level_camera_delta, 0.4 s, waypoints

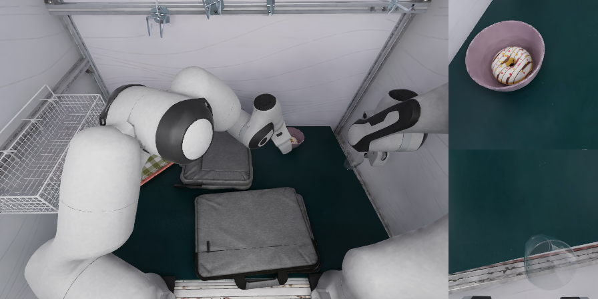R 556 620 524, 18 98 11, 13 -13 98, 39. L 223 642 612, 35 89 31, 39 16 -91, 40. Camera 792, 0 76 65, 100 0 0

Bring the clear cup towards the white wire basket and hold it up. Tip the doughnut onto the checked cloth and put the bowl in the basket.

R517516512499488498499 L537520522505511499499
